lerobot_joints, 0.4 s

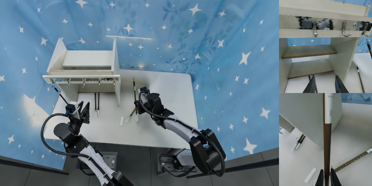R joints 33 79 41 5 -11 15, 316 22 151, 58 63 -52, 55 -77 -32, 10. L joints 51 29 17 13 63 -4, 237 285 261, 98 -20 1, -20 -98 6, 30. Camera -117 10 947, 53 0 -85, 3 -100 2
{"right_j1.pos": 33.5, "right_j2.pos": 79.1, "right_j3.pos": 41.1, "right_j4.pos": 5.4, "right_j5.pos": -11.1, "right_j6.pos": 14.9, "right_grip.pos": 11, "left_j1.pos": 51.2, "left_j2.pos": 28.8, "left_j3.pos": 16.7, "left_j4.pos": 13.1, "left_j5.pos": 63.3, "left_j6.pos": -4.2, "left_grip.pos": 32}

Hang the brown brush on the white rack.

{"right_j1.pos": 31.0, "right_j2.pos": 71.9, "right_j3.pos": 34.8, "right_j4.pos": 11.4, "right_j5.pos": -18.5, "right_j6.pos": 6.5, "right_grip.pos": 0, "left_j1.pos": 36.4, "left_j2.pos": 21.9, "left_j3.pos": 16.6, "left_j4.pos": 6.7, "left_j5.pos": 56.1, "left_j6.pos": -6.9, "left_grip.pos": 33}
